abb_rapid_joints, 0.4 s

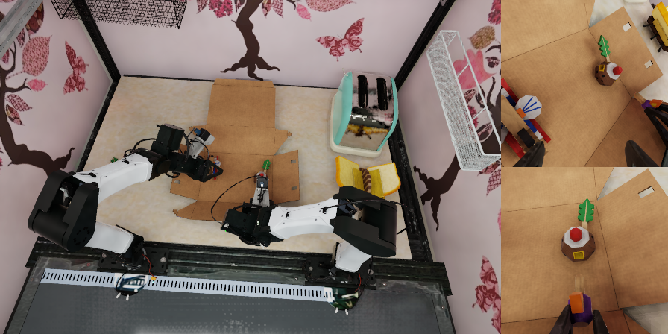R joints 77 93 43 -26 53 71, 192 -61 64, 81 -2 -58, -2 -100 1, 17. L joints -20 80 40 -12 36 -3, 270 93 100, 25 -73 -64, -59 -63 50, 66. Camera -184 -35 915, 50 1 -87, 6 -100 2
T_ROB_R: MoveAbsJ [77.1,92.6,43.0,-25.5,53.0,70.7], vmax, fine, tool0;
T_ROB_R: g_MoveTo 17.5;
T_ROB_L: MoveAbsJ [-20.3,80.1,40.0,-12.0,36.0,-3.2], vmax, fine, tool0;
T_ROB_L: g_MoveTo 65.7;

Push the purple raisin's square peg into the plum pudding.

T_ROB_R: MoveAbsJ [75.0,93.4,41.8,-18.6,51.0,66.0], vmax, fine, tool0;
T_ROB_R: g_MoveTo 14.7;
T_ROB_L: MoveAbsJ [-10.1,80.4,38.0,-9.1,57.6,15.4], vmax, fine, tool0;
T_ROB_L: g_MoveTo 65.5;
